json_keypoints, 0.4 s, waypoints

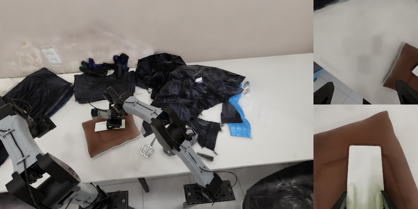R 355 217 67, -3 57 -82, 100 3 -1, 47. L 251 452 212, 24 21 -95, 66 -75 0, 89. Camera -82 -14 837, 57 -3 -82, -9 -100 -3
{"right": {"points": [358.6, 148.7, 166.3, 321.5, 215.5, 67.9, 388.4, 217.8, 67.0]}, "left": {"points": [222.3, 427.0, 325.6, 287.3, 411.0, 212.0, 215.6, 493.4, 211.8]}}

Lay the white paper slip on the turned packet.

{"right": {"points": [360.0, 147.6, 167.6, 308.9, 214.5, 69.8, 403.6, 217.7, 68.5]}, "left": {"points": [222.3, 427.0, 325.7, 287.5, 410.7, 212.1, 215.5, 493.5, 211.9]}}
